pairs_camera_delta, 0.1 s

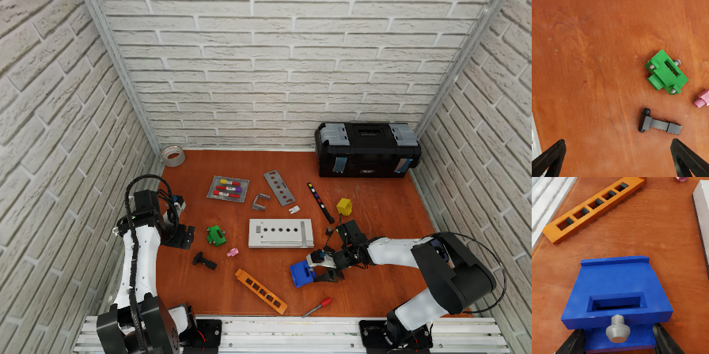R 156 317 868, -77 49 40, -16 -76 63, 53. L -281 187 823, 6 30 95, 98 15 -11, 94. Camera 895, 1 -62 -78

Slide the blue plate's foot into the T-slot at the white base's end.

R: position x=+0 y=-12 z=-16 rotation rx=+0.3 ry=-0.3 rz=+0.2 grip=-42 | L: position x=+0 y=+0 z=+0 rotation rx=+0.0 ry=-0.1 rz=+0.0
